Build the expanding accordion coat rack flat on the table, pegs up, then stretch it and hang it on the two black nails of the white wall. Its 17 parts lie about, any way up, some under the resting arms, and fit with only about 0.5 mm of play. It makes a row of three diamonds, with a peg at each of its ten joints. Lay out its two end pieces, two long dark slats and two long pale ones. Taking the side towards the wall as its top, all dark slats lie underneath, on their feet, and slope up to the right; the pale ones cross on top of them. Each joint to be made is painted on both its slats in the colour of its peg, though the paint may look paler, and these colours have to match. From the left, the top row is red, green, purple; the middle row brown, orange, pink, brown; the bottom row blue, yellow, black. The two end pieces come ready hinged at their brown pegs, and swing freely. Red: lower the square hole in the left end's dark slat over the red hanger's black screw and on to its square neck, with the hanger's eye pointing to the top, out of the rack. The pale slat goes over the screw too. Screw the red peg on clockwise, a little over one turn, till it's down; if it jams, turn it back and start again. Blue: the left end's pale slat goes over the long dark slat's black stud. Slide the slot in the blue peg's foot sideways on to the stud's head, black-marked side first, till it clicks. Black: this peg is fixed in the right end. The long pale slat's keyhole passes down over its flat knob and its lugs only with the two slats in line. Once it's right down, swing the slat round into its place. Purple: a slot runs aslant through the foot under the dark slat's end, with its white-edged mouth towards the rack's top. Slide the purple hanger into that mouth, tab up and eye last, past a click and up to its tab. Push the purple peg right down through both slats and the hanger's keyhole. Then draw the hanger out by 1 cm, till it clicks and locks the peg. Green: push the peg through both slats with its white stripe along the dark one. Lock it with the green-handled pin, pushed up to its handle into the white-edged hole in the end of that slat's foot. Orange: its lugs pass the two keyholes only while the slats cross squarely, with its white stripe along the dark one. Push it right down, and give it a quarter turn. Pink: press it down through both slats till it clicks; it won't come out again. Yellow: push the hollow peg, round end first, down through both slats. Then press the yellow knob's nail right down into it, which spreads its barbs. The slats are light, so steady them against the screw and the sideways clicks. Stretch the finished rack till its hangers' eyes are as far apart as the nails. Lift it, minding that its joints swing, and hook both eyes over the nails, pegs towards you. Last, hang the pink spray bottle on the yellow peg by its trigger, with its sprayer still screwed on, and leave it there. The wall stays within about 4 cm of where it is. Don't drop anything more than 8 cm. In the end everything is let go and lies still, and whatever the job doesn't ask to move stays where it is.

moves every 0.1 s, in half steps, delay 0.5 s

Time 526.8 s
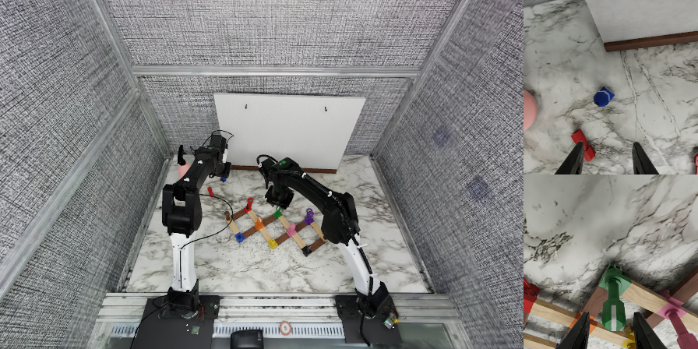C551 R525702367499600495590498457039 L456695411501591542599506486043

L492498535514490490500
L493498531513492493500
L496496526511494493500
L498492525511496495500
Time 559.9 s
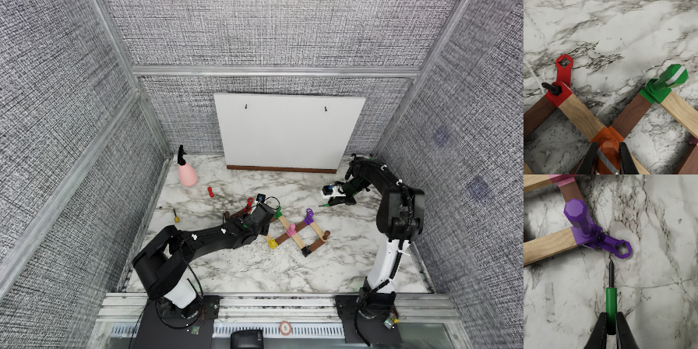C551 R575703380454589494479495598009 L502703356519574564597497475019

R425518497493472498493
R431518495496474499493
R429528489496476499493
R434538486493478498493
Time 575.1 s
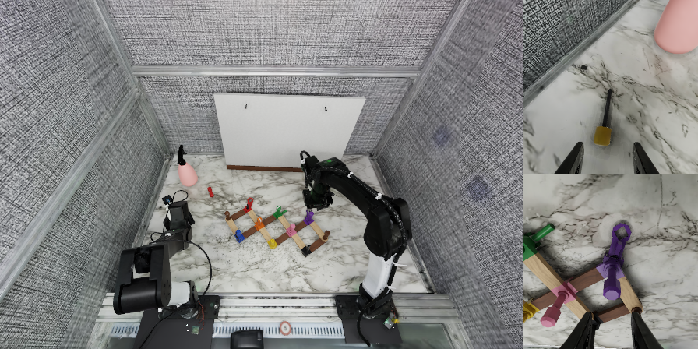C551 R560693362502600496600498506035 L413707360456561565582498557044

L485534500500522500494
L484536502500524500500
L491532515502522501500
L499520527505518503500
L499518527507514502500
L495516520507508502500
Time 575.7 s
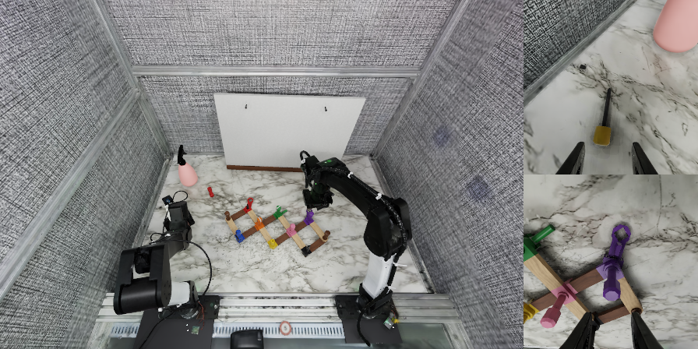C551 R560693362502600496600498506035 L412709359458562566584498555039

L494510516506506500500
L493510514504504501500
L493512514
L493516514
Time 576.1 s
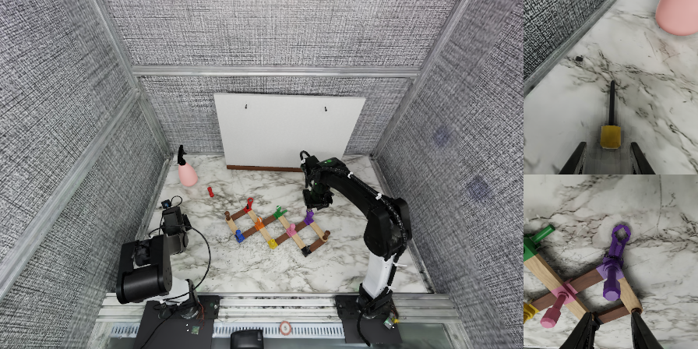C551 R560693362502600496600498506035 L411715359463563568587499549039

L493514512
L495506512
L495500512
L494500510
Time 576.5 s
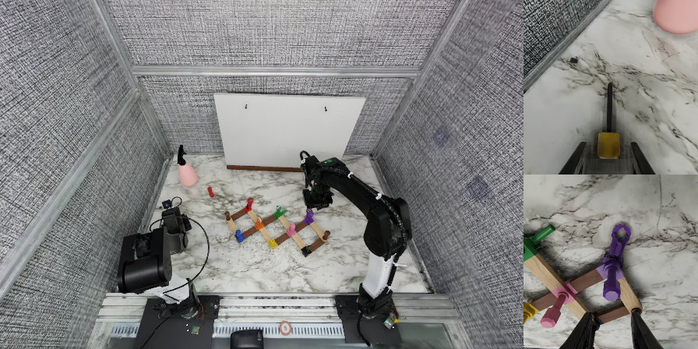C551 R560693362502600496600498506035 L410717361464562570588499547039

L496502507
L496502507
L496502507
L497498505
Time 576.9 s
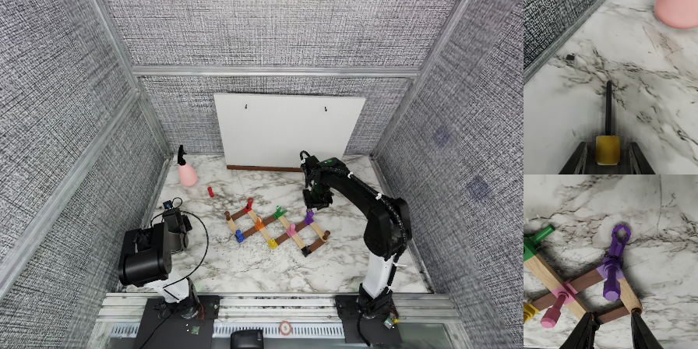C551 R560693362502600496600498506035 L410718361465562570589499546039

L497496505
L497494505
L499496504
L499498504
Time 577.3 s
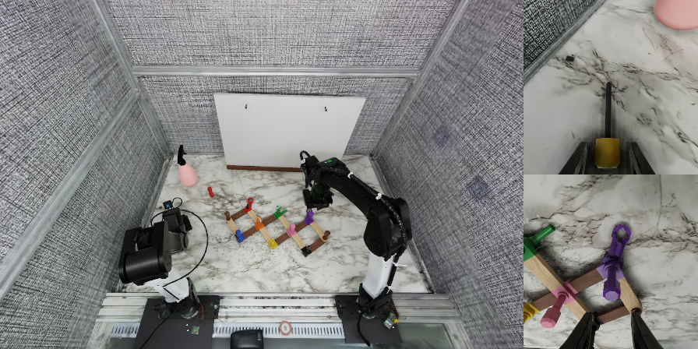C551 R560693362502600496600498506035 L410719362465562570589499546039

hold
hold
hold
hold
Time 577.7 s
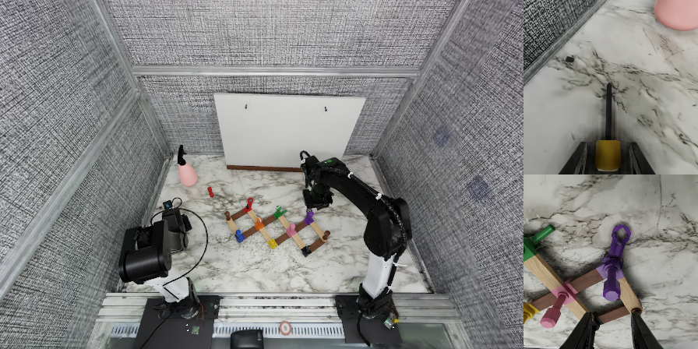C551 R560693362502600496600498506035 L409719362465562570589498546039

L500500500500500500491
L500500500500500500491
L500500500500500500482
L502500500500500500482
L500500500500500500484
L500500500500500500487
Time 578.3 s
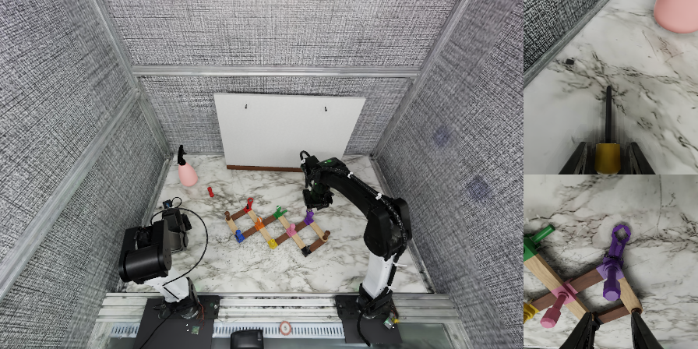C551 R560693362502600496600498506035 L409719362465561571589498546035

L502500500500500500487
L502500500500500500492
L500500500500500500492
L500500500500500500492
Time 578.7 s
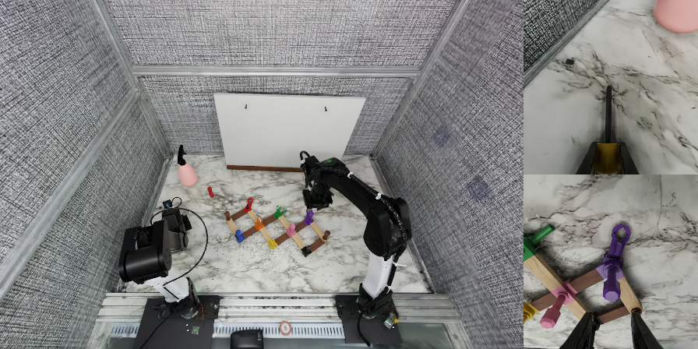C551 R560693362502600496600498506035 L409719362465561571589498546019

hold
hold
hold
L502472500
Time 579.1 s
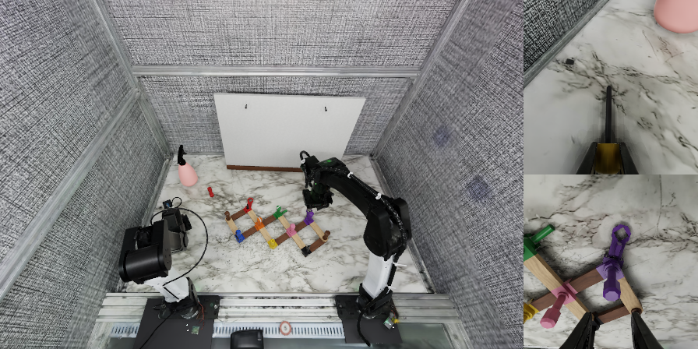C551 R560693362502600496600498506035 L409719362465561571589498546019

L501444498
L501406498498502500490
L501384496497504503490
L503406489483516506490
L509442477468526510490
L511470470456534515490
L512472468453540518490
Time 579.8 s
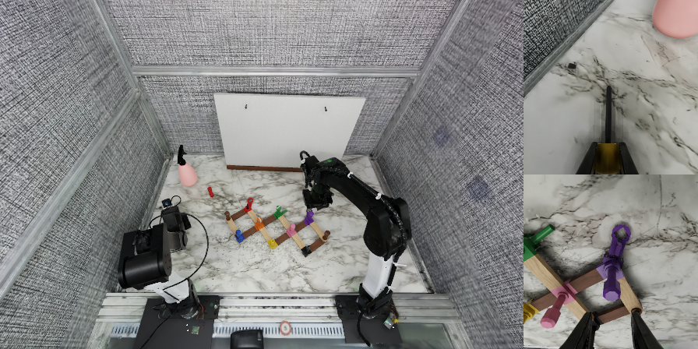C551 R560693362502600496600498506035 L409714363464560571589498546019

L521462470458544521490
L530452472462546522490
L547462467464546522490
L561472464465546523490
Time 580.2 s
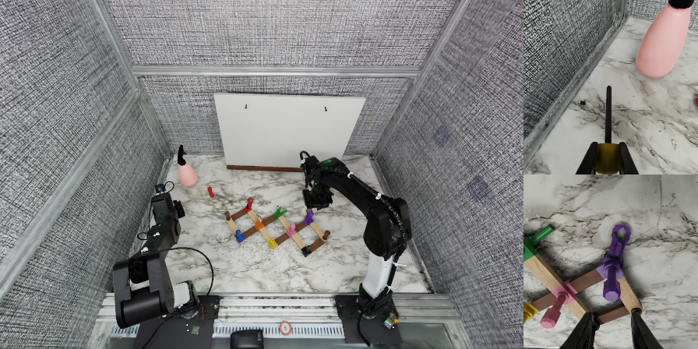C551 R560693362502600496600498506035 L408693366467559573592505538019

L571488461467546523490
L574494460467546523490
L568496460469544524490
L566494460474542527490
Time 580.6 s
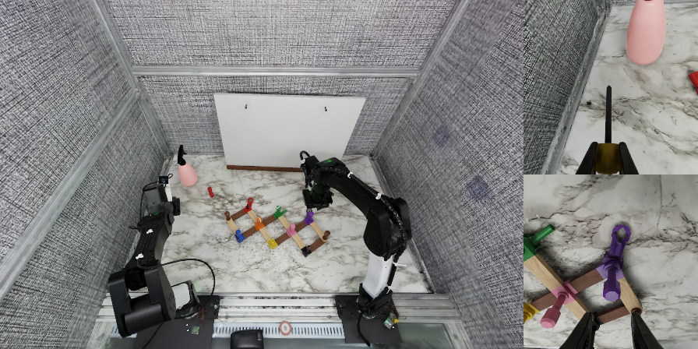C551 R560693362502600496600498506035 L409685365473566570596519520019

L562494461476542529490
L558494462476540529490
L555492465476540529490
L555492465479538530490
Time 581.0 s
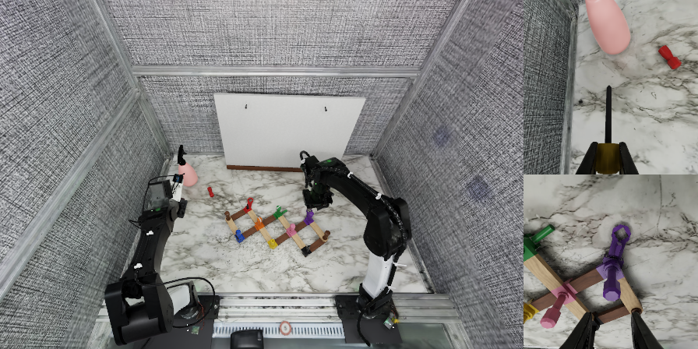C551 R560693362502600496600498506035 L419682362482574565595531492019

L555492463479540530490
L552494462481538530490
L548492463481538532490
L546492463483538531490
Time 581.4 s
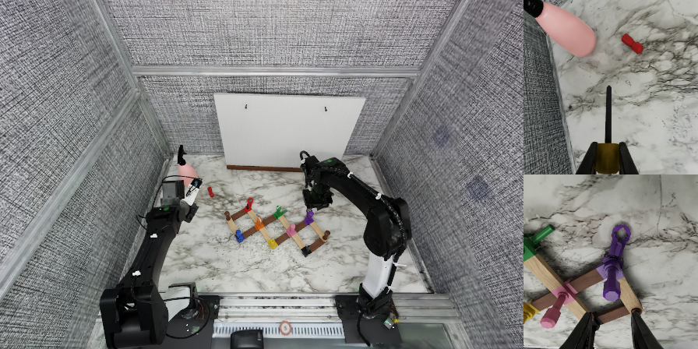C551 R560693362502600496600498506035 L432682359488579560584540464019

L547492465483540531490
L545494466481538532490
L545496468481538532490
L545500468482538534490
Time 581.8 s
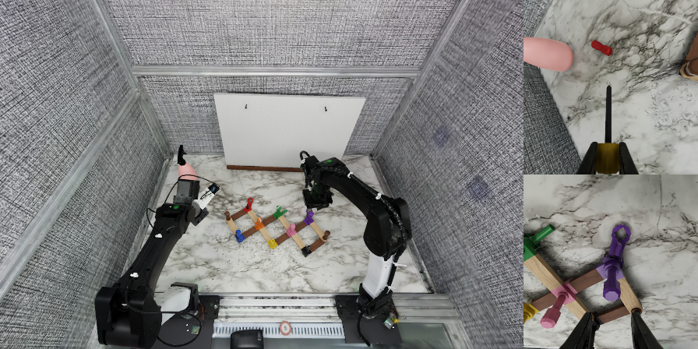C551 R560693362502600496600498506035 L443681356491583555567546442019

L543502466482540534490
L541502467482540534490
L539500467484540533490
L539500467484540535490
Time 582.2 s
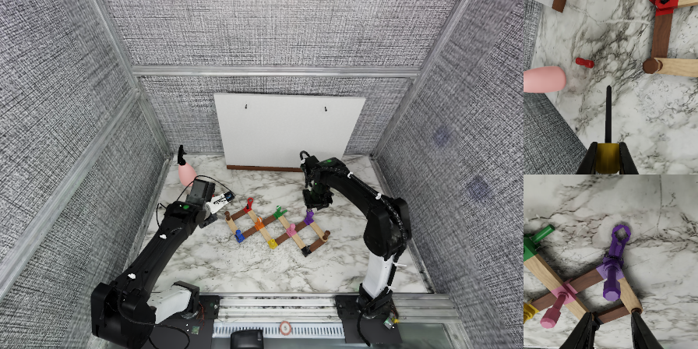C551 R560693362502600496600498506035 L454679354492585553545550426019

L539498467484540535490
L538498470484540535490
L538498470486540535490
L536498470487540536490
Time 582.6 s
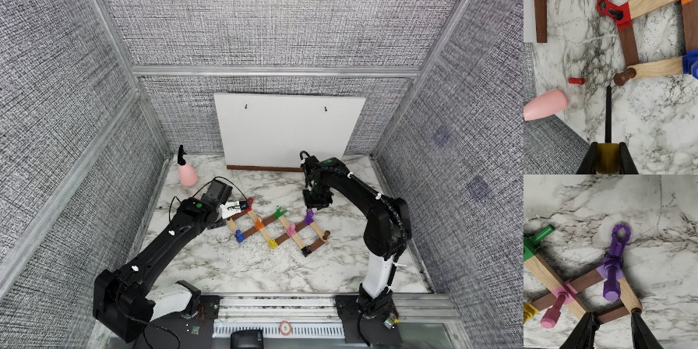C551 R560693362502600496600498506035 L464679351493587549520549415019

L536498470487540536490
L534498471489540536490
L534498471489542538490
L532498471489542538490
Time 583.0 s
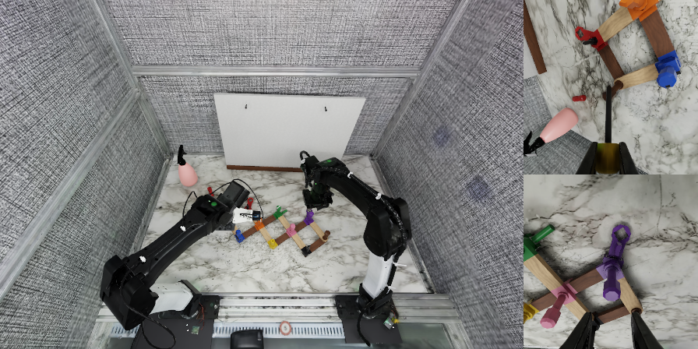C551 R560693362502600496600498506035 L473678348492588546496546411019

L532496473489542538490
L530496474489542538490
L532496471492544539490
L530496472492544539490
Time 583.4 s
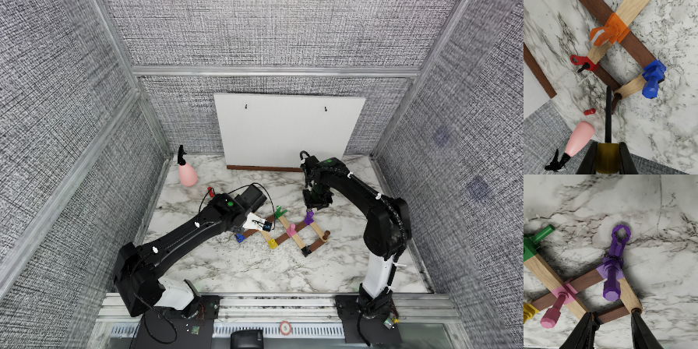C551 R560693362502600496600498506035 L485678345490589544467539414019

L530498472492544541490
L528496474492544541490
L528498474492544541490
L527500475492544541490
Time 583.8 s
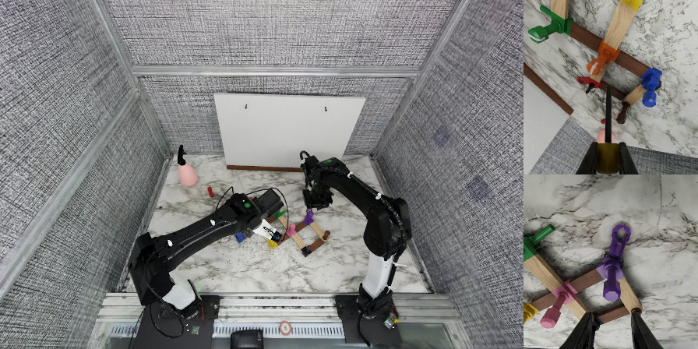C551 R560693362502600496600498506035 L495677343489589544443531423019

L525504475492544543490
L523508478494544543490
L506506482494532534490
L494514485497520528490
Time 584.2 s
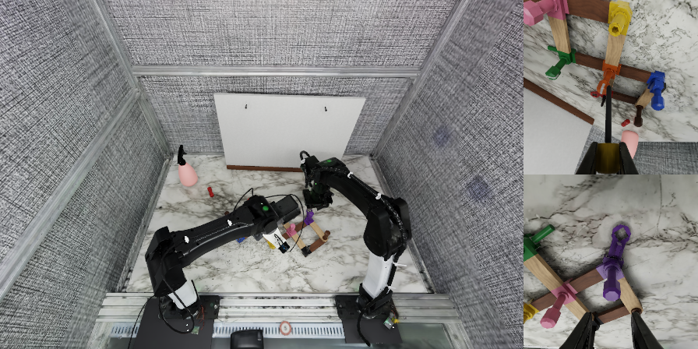C551 R560693362502600496600498506035 L506677340487588545423520439019

L487518489498512523490
L489524488499508519490
L491528490498506517490
L489526490498504517490
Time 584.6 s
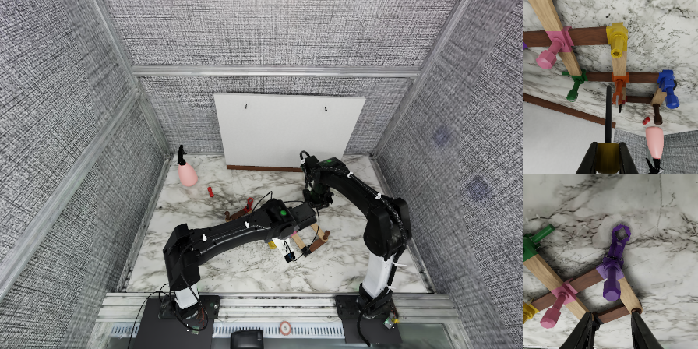C551 R560693362502600496600498506035 L515678337485588546410508457019

L487526491498504517490
L487528491498504517490
L485526491500504515490
L485526489500502515490
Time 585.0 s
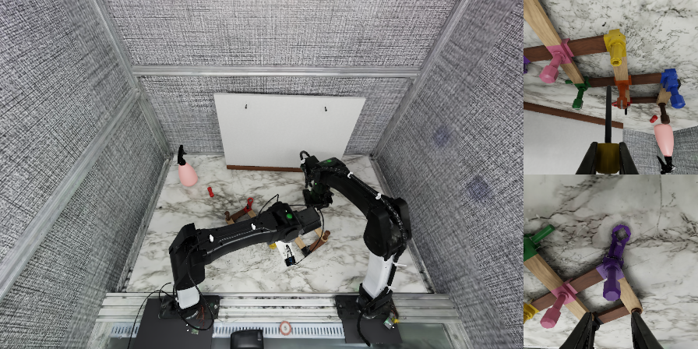C551 R560693362502600496600498506035 L516680336485587546408505461019

L481520490500502515490
L482516492500502515490
L478512493500500515490
L476512494498500515490
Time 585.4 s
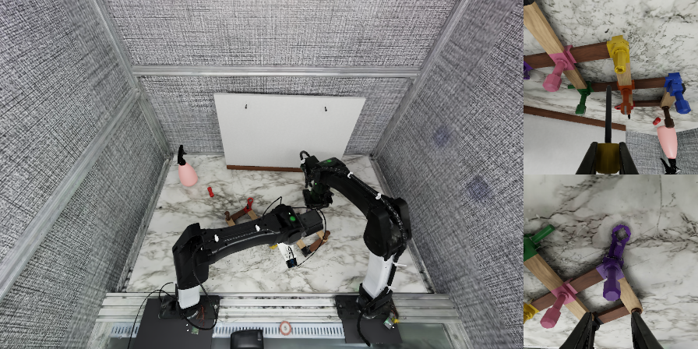C551 R560693362502600496600498506035 L518682336484587546408504462019

L475512492498500517490
L475512492498500517490
L475510492498500515490
L480506493499500511490
